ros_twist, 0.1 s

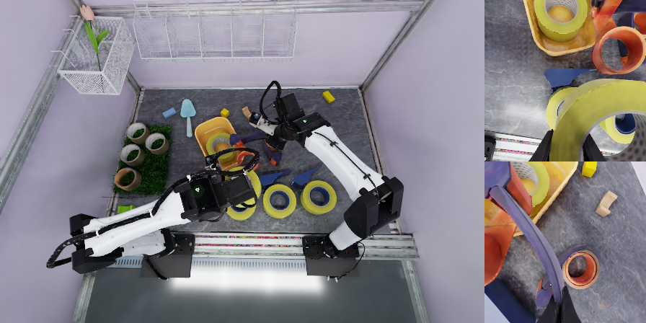R 378 -75 170, 35 34 -87, 88 -43 19, 3. L 169 75 199, 43 -4 -90, 23 -96 16, 28. Camera 0 0 851, 38 3 -93, 2 -100 -3

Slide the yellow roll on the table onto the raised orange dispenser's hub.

right_twist: {linear: {x: 0.000, y: 0.000, z: 0.000}, angular: {x: 0.00, y: 0.00, z: 0.00}}
right_gripper: {position: 0.000}
left_twist: {linear: {x: 0.000, y: 0.000, z: 0.000}, angular: {x: 0.02, y: 0.00, z: -0.02}}
left_gripper: {position: 0.000}
